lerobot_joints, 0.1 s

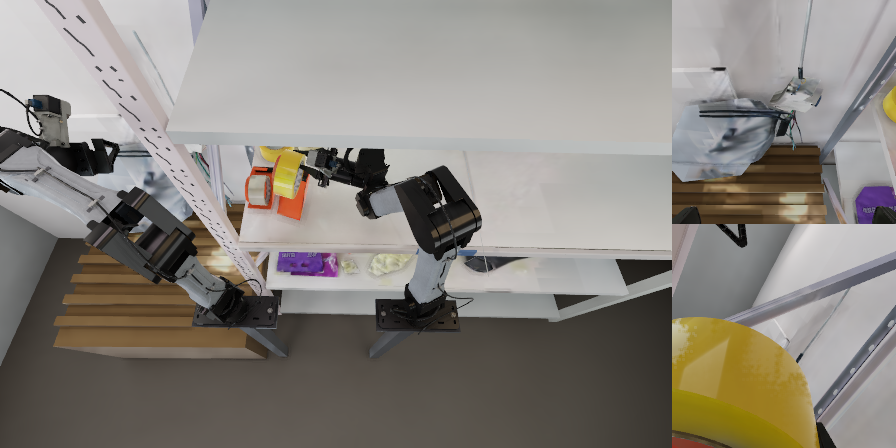R joints 27 102 41 71 -49 -24, 320 81 230, 22 97 11, 82 -24 51, 27. L joints 64 91 94 -61 48 48, 273 505 304, 82 0 -57, 1 -100 2, 92. Camera -177 -15 851, 46 0 -89, 2 -100 1
{"right_j1.pos": 27.4, "right_j2.pos": 102.2, "right_j3.pos": 41.1, "right_j4.pos": 70.9, "right_j5.pos": -49.2, "right_j6.pos": -23.5, "right_grip.pos": 29, "left_j1.pos": 63.8, "left_j2.pos": 91.1, "left_j3.pos": 94.2, "left_j4.pos": -60.9, "left_j5.pos": 47.8, "left_j6.pos": 48.2, "left_grip.pos": 100}

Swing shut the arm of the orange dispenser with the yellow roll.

{"right_j1.pos": 28.8, "right_j2.pos": 104.0, "right_j3.pos": 42.9, "right_j4.pos": 69.3, "right_j5.pos": -54.5, "right_j6.pos": -38.3, "right_grip.pos": 0, "left_j1.pos": 63.8, "left_j2.pos": 91.1, "left_j3.pos": 94.2, "left_j4.pos": -60.9, "left_j5.pos": 47.8, "left_j6.pos": 48.2, "left_grip.pos": 100}
